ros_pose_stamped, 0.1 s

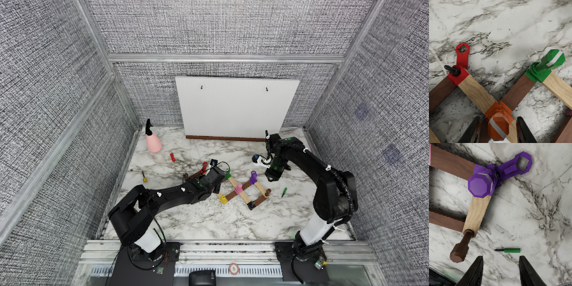R 303 -225 108, 0 -1 -100, 83 -56 0, 40. L 298 68 78, 64 -15 -75, -25 -97 -1, 39. Camera -124 59 886, 64 0 -77, 0 -100 0
right_pose: {position: {x: 0.3032, y: -0.2248, z: 0.1080}, orientation: {x: 0.883, y: 0.470, z: -0.004, w: 0.004}}
right_gripper: {position: 0.0396}
left_pose: {position: {x: 0.2984, y: 0.0675, z: 0.0776}, orientation: {x: 0.929, y: -0.119, z: 0.348, w: 0.038}}
left_gripper: {position: 0.0394}

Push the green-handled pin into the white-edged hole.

right_pose: {position: {x: 0.3000, y: -0.2446, z: 0.1032}, orientation: {x: 0.814, y: 0.581, z: 0.003, w: 0.004}}
right_gripper: {position: 0.0399}
left_gripper: {position: 0.0399}
